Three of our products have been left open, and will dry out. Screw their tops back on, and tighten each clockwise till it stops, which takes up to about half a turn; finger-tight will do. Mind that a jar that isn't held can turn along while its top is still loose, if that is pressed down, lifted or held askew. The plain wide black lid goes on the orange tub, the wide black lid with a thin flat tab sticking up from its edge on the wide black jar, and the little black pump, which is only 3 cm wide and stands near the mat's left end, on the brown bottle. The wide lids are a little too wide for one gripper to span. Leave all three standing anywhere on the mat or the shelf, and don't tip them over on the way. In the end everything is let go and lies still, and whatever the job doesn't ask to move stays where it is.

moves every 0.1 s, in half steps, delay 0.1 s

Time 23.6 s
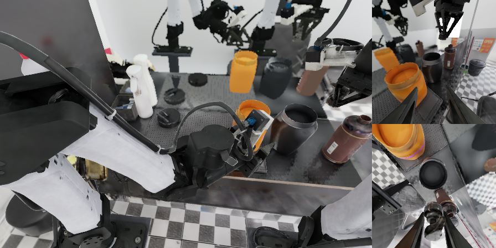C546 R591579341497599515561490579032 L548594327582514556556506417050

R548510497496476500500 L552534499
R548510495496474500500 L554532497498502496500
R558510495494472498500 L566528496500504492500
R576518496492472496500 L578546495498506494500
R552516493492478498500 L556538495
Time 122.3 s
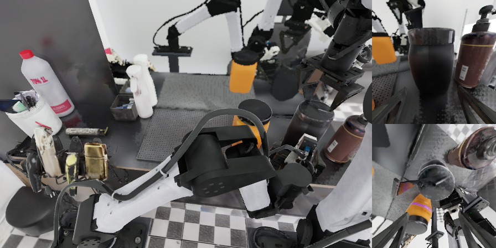C546 R582585352500600500544499410091 L582622341554500584584501446091

done
